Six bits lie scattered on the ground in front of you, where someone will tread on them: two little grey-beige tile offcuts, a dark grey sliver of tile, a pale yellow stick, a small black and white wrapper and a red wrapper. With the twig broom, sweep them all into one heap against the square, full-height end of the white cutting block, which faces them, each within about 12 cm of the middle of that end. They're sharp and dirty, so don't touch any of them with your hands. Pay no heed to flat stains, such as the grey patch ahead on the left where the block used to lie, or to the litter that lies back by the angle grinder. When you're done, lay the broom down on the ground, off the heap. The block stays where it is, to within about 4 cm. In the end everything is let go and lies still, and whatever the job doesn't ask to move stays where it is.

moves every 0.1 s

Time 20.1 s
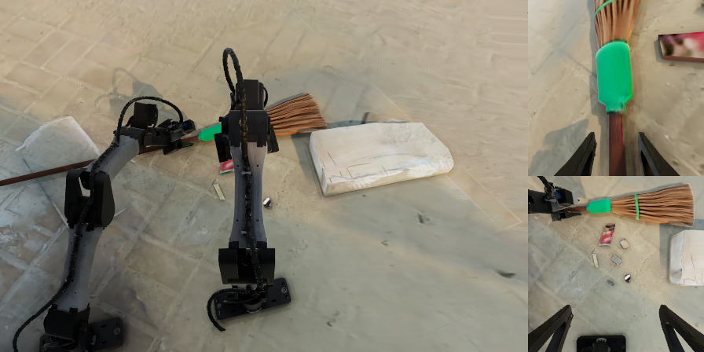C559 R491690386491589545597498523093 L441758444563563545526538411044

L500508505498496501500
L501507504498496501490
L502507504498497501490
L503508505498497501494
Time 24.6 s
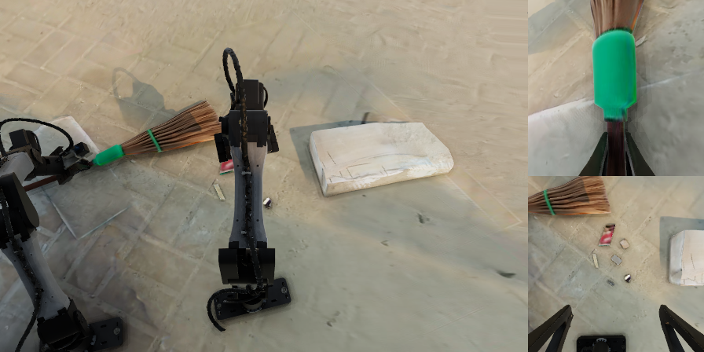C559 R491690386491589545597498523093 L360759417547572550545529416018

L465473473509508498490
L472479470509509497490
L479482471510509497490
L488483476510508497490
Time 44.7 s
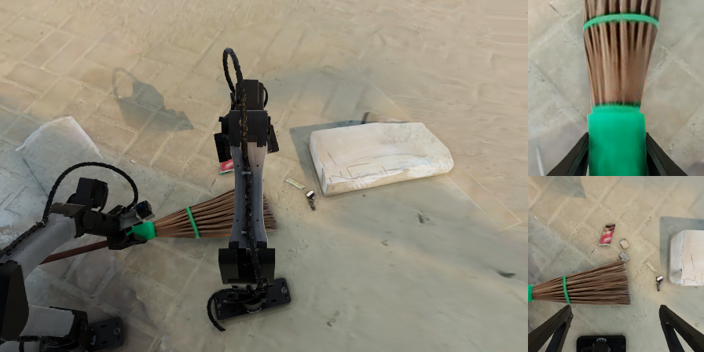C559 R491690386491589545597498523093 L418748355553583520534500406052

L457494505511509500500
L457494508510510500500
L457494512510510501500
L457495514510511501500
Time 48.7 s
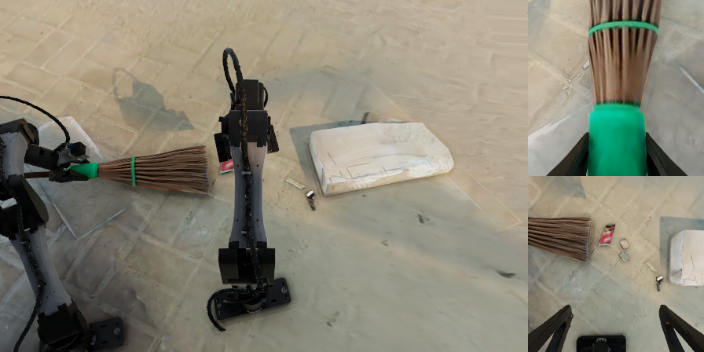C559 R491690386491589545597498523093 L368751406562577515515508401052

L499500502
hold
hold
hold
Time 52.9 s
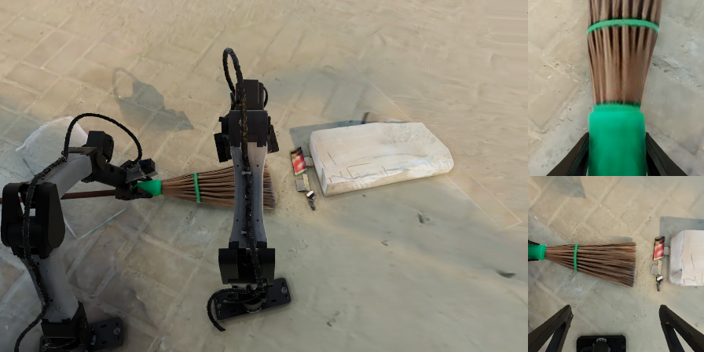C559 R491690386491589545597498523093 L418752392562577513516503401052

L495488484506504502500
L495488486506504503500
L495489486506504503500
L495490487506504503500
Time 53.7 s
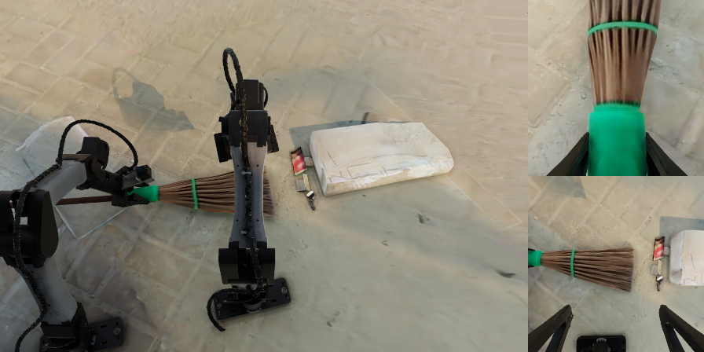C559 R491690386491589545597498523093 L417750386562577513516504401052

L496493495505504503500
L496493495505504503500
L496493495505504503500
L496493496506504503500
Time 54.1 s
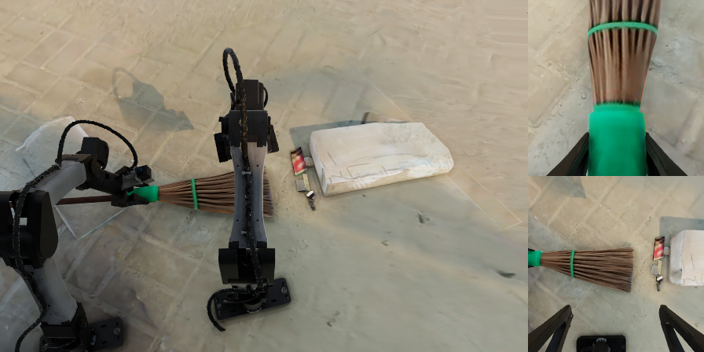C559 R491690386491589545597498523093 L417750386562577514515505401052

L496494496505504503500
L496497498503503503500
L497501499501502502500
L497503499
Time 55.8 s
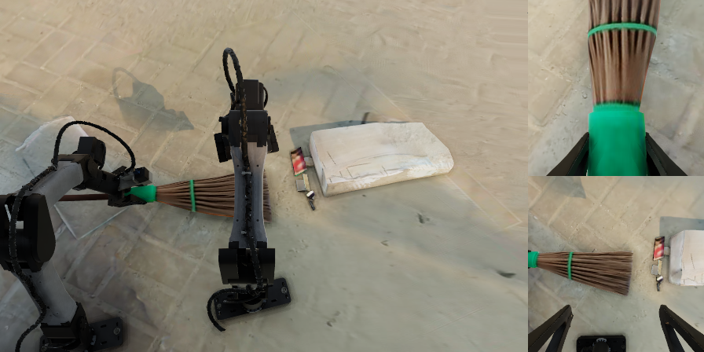C559 R491690386491589545597498523093 L416748385561578514512509401052

L499503501
L499502501
L505501491500501501500
L510500480500503501500
L516499468500504502500
L523495457500506501500
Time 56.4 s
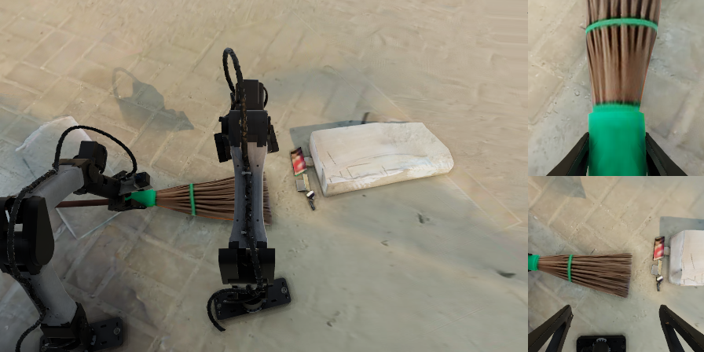C559 R491690386491589545597498523093 L417750380559580513511508401052

L530490455501508500500
L535489458499507498500
L537490462497504497500
L538491465495502496500
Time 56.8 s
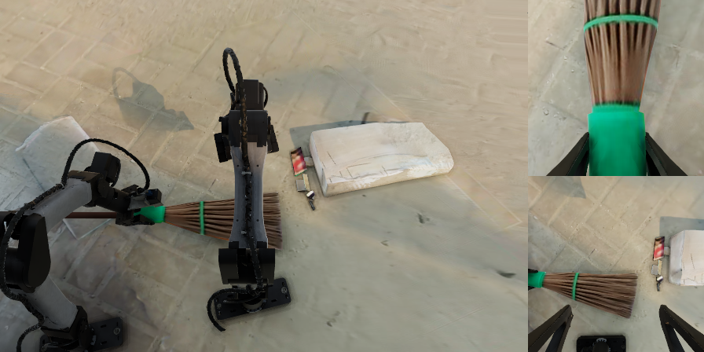C559 R491690386491589545597498523093 L426749368557582507503506400052

L541492468492499495500
L543492471490498495500
L545492473489496494500
L547492476489495494500
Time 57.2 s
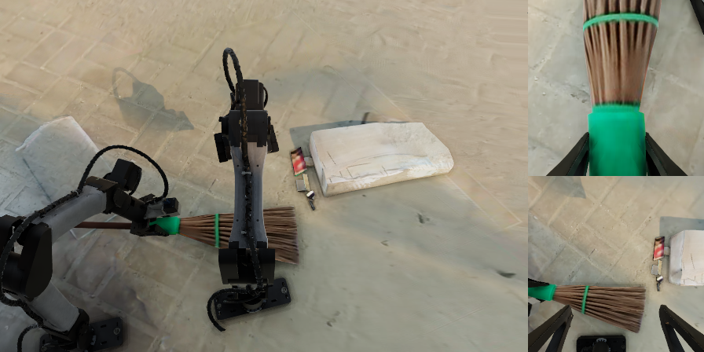C559 R491690386491589545597498523093 L437749359556583499502497400052

L549493477488494494500
L549493480489494493500
L547494485490493493500
L545494490491493493500
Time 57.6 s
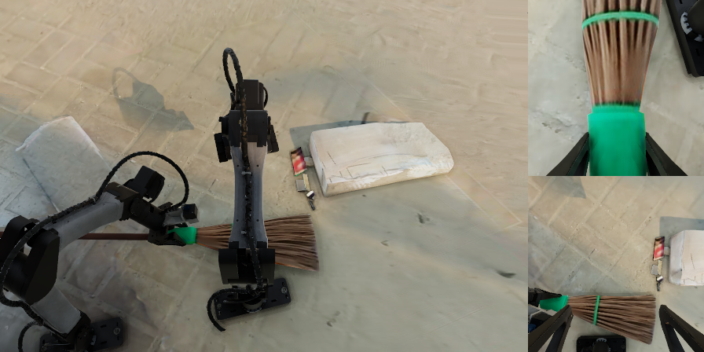C559 R491690386491589545597498523093 L450749352556582492504488401052

L540495497492493493500
L536493502493494492500
L526492514495494492500
L517491523497495492500
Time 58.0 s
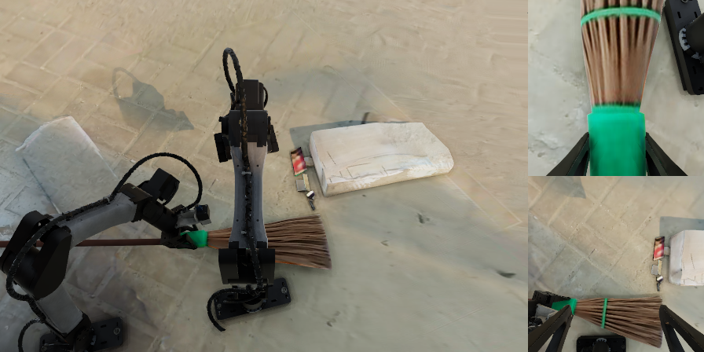C559 R491690386491589545597498523093 L456751352556582489506482402052

L511490530498495491500
L507490532499496491500
L503490535499496492500
L501490536500496492500
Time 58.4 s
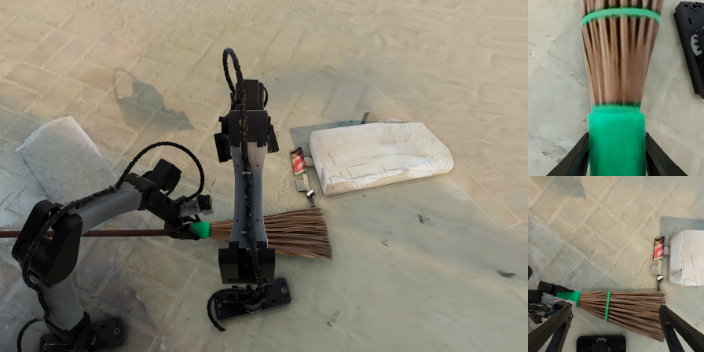C559 R491690386491589545597498523093 L457751360557581488506481402052

L500490535500496493500
L500491531499496493500
L501492529498497493500
L501492528497498492500
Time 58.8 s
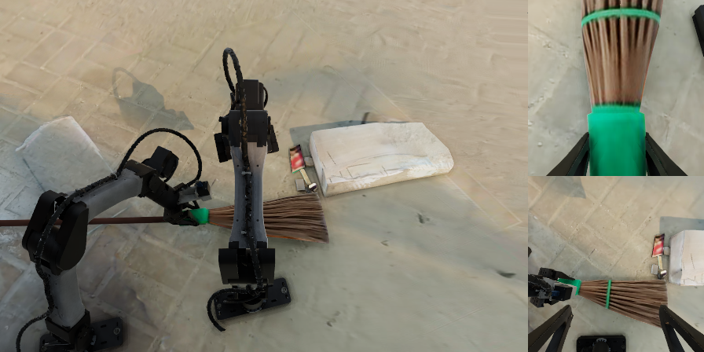C559 R491690386491589545597498523093 L455752370558581490507483402052

L500493528497498492500
L499493527497497493500
L501492515497497495500
L504491503497497497500
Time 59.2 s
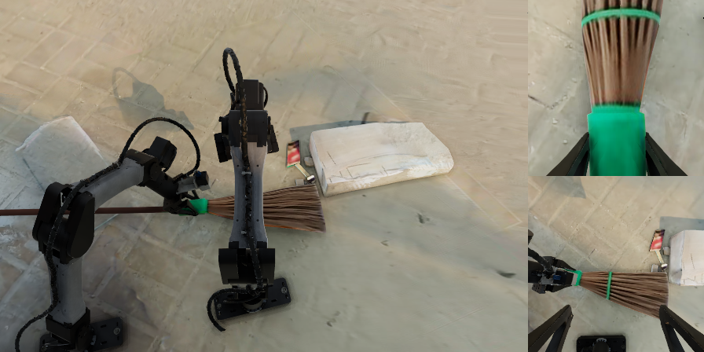C559 R491690386491589545597498523093 L454752377559580490507483402052

L507489483499498499500
L509489469501499502500
L502488458506499503500
L498485454512500502500
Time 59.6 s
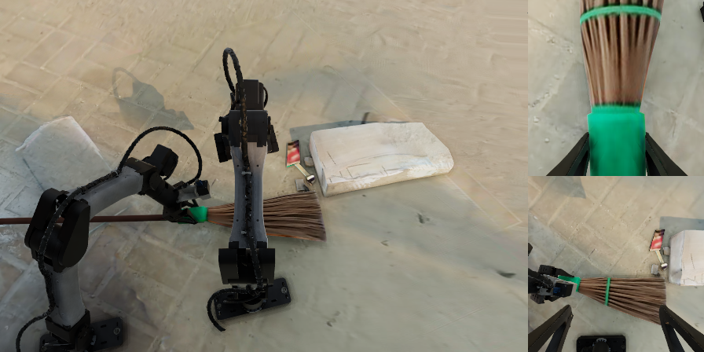C559 R491690386491589545597498523093 L453752368555583492507486401052

L484484466516500499500
L474485480519501497500
L467489495518501495500
L463492505517501493500
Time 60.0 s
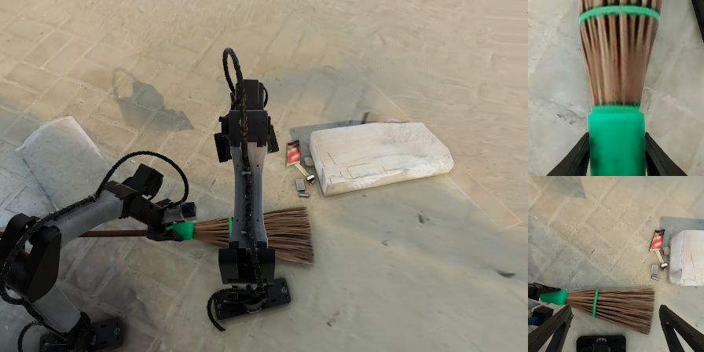C559 R491690386491589545597498523093 L444751357552585500504497400052

L462493509516501493500
L463497509512500491500
L464500508511501490500
L466502507509501489500
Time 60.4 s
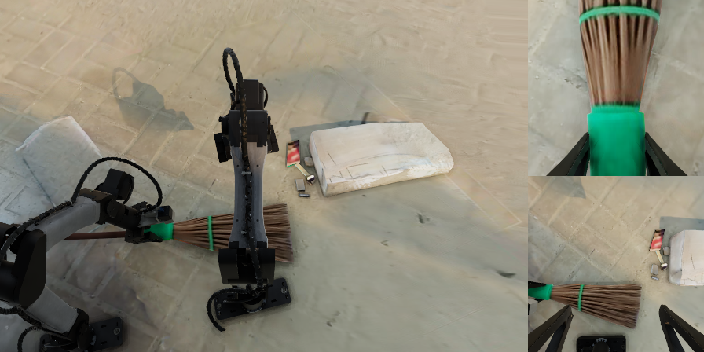C559 R491690386491589545597498523093 L429754358555583506506503400052

L480499506508502490500
L486499505507502489500
L491501504506503488500
L490504501504502488500
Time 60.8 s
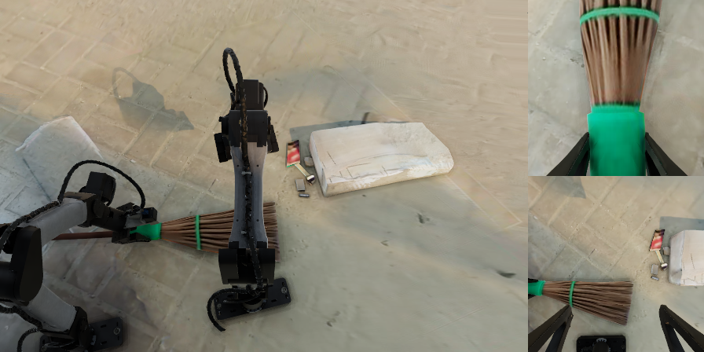C559 R491690386491589545597498523093 L421756359558581509505507400052

L492505500503501488500
L496503500503501489500
L499501500503501489500
L500501500503501489500
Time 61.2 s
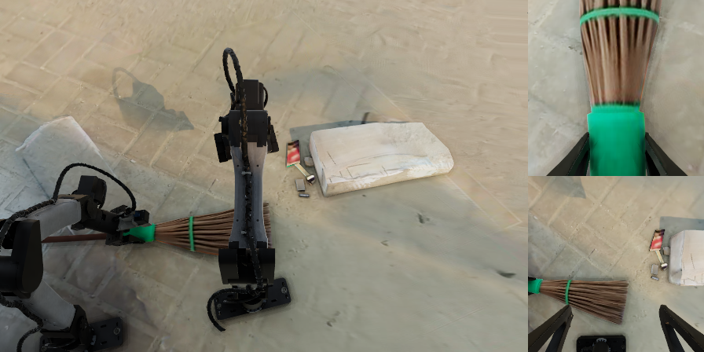C559 R491690386491589545597498523093 L417759359561579509505508400052

L501501499502500489500
L501500499502500489500
L502500499501500489500
L501501499501500490500
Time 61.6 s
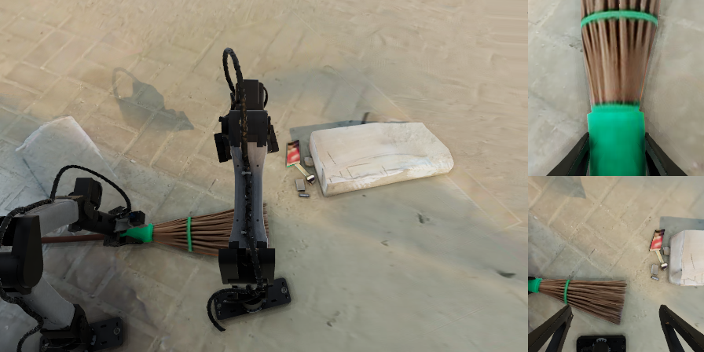C559 R491690386491589545597498523093 L415760359564576509504508400052

L502500499501499492500
L502500499501499494500
L502501499501499495500
L502501499501499495500
L502500499501499495500
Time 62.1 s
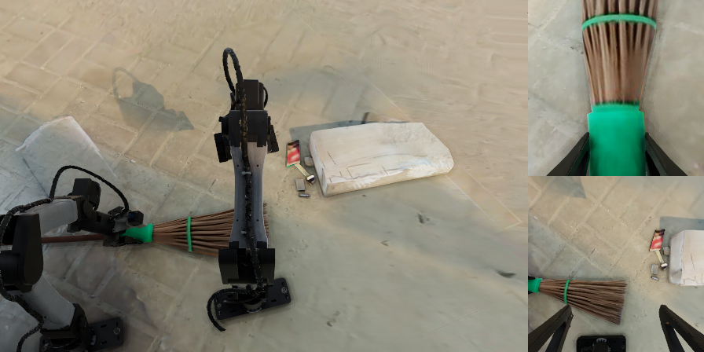C559 R491690386491589545597498523093 L415760359566574509504509400052

L502501499501499495500
L502501499500499496500
L502501499499499497500
L502501499
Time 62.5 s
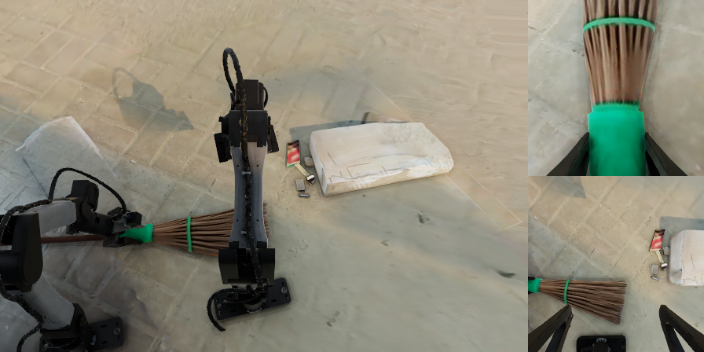C559 R491690386491589545597498523093 L415760359568572510504510401052

L502501499
L502501499
L502501499
L502502499499499500523
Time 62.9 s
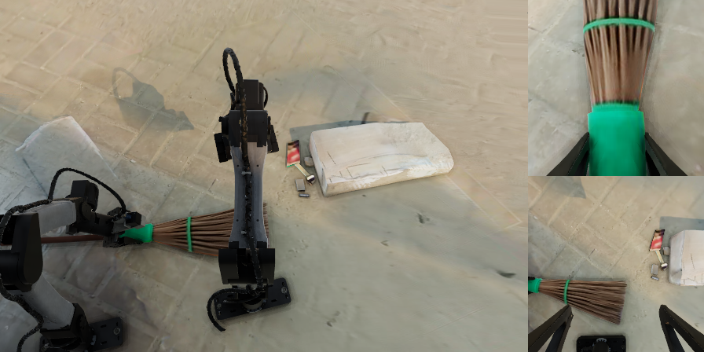C559 R491690386491589545597498523093 L415760359569572511504511401056

L502503499499499500523
L491486496498499501522
L479470493498499501508
L470453491498500502511
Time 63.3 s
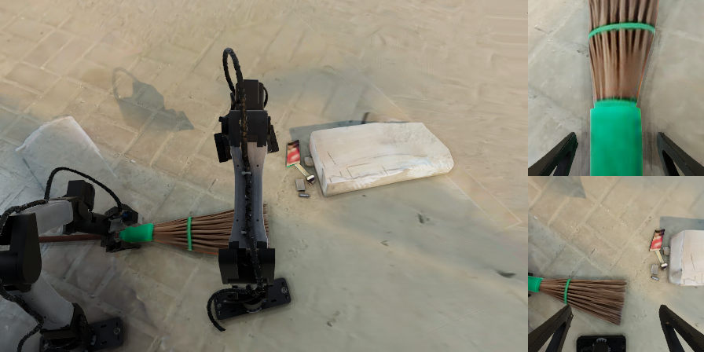C559 R491690386491589545597498523093 L413757360570570512508510401083

L466441490500501502508
L471444484499503503509
L477453477496504502505
L487470476494505502500
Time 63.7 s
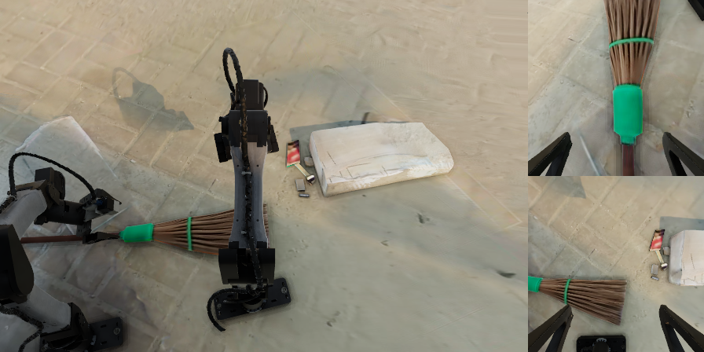C559 R491690386491589545597498523093 L403741361570570517510514401093

L495483479494505502500
L499491483495504502500
L499493487497503503500
L498494490498503503500
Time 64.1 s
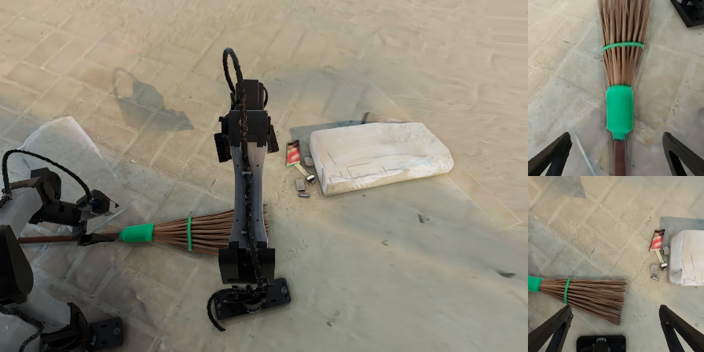C559 R491690386491589545597498523093 L403739358571569513508510401093

L498494492499503503500
L498494493499502503500
L497496495499501503500
L497499496
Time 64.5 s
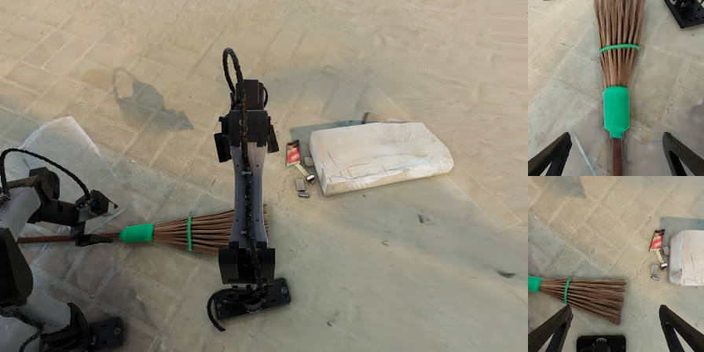C559 R491690386491589545597498523093 L403737356570570511506510401093

L498501498
L498502500
L499502501
hold
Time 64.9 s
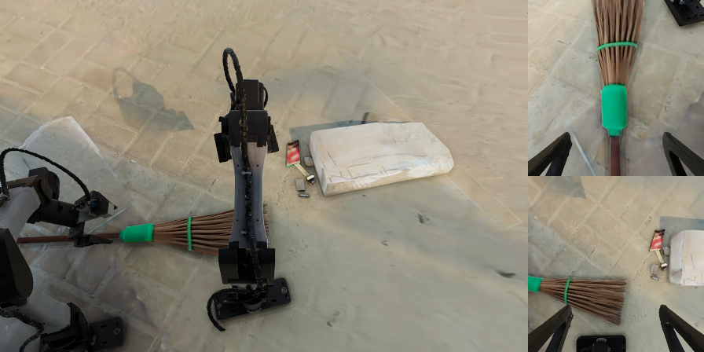C559 R491690386491589545597498523093 L402737356569572510505509401093

hold
hold
hold
hold
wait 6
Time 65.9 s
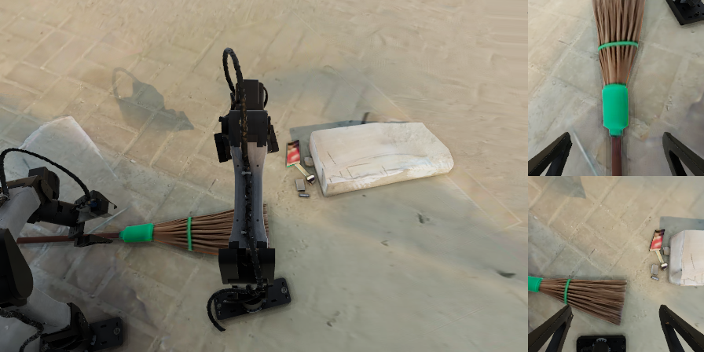C559 R491690386491589545597498523093 L402738356569572511505510401093

hold
hold
hold
hold
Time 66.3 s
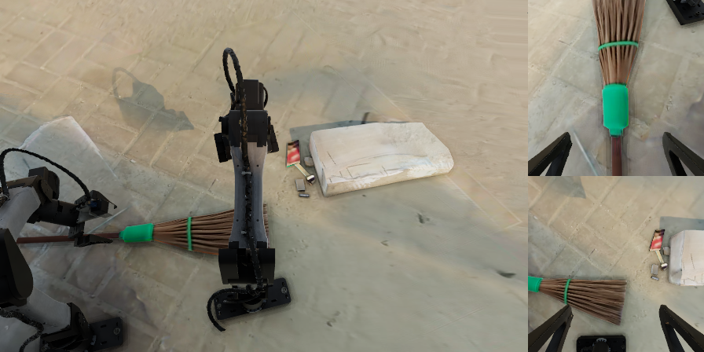C559 R491690386491589545597498523093 L402738356569572511505510401093

done
